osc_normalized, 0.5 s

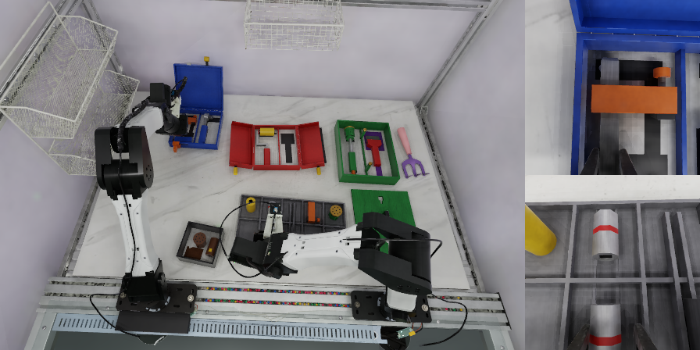R 182 9 23, 64 -2 -76, -4 -100 -1, 32. L 554 343 27, 49 -2 -87, -1 -100 2, 14. Camera -110 45 853, 51 0 -86, 3 -100 2

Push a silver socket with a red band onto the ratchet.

[0.001, 0.006, -0.002, -0.004, 0.005, -0.001, 1.00, 0.003, 0.005, 0.000, -0.006, 0.002, 0.001, 0.39]
